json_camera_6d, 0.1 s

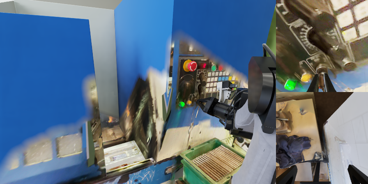R 646 227 -337, 47 81 35, 24 26 -94, 92. L 280 44 600, -38 -26 89, 83 33 45, 11. Camera 450, 0 -96 -28
{"right": {"position": [0.646, 0.227, -0.337], "rotation": [0.849, -0.524, 0.072, 0.240, 0.261, -0.935], "gripper": 0.092}, "left": {"position": [0.280, 0.044, 0.600], "rotation": [0.412, -0.907, -0.090, 0.830, 0.332, 0.448], "gripper": 0.011}}

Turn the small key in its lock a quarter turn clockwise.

{"right": {"position": [0.646, 0.227, -0.337], "rotation": [0.849, -0.524, 0.072, 0.241, 0.261, -0.935], "gripper": 0.092}, "left": {"position": [0.278, 0.047, 0.601], "rotation": [0.812, -0.551, 0.192, 0.440, 0.795, 0.417], "gripper": 0.000}}
